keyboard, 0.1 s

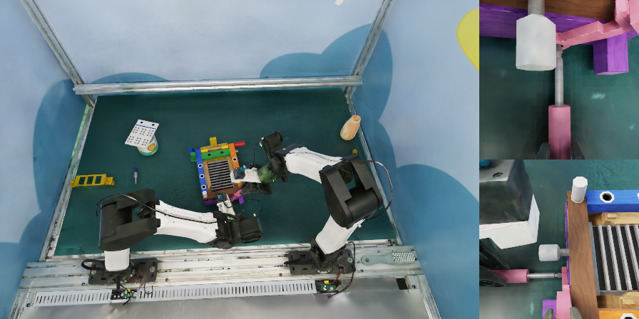R 12 862 427, -71 69 -16, -22 0 98, 10. L -16 927 340, 11 82 56, 94 -26 20, 14. Camera 946, 0 84 54, 100 0 0

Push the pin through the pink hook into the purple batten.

R> x10 L> w1 x14
